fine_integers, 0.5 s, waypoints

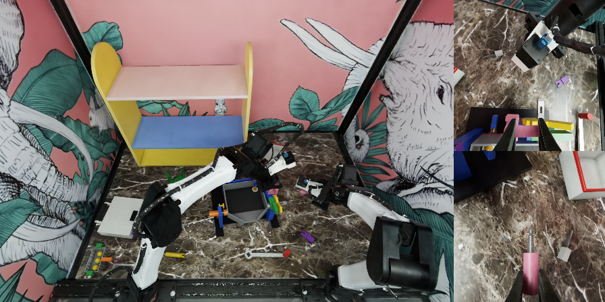R 330 -286 77, 49 37 -79, 84 -45 31, 14. L 305 -142 197, 5 -69 -72, -97 -20 13, 22. Camera -112 36 878, 64 0 -77, -1 -100 0
32981,-28619,7715,-24394,-16322,-10086,1402,30506,-14167,19714,19688,-15184,6691,2153

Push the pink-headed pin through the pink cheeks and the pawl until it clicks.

33068,-24961,10917,-18693,-20596,-12722,0,30385,-14735,20310,19312,-15181,7162,15
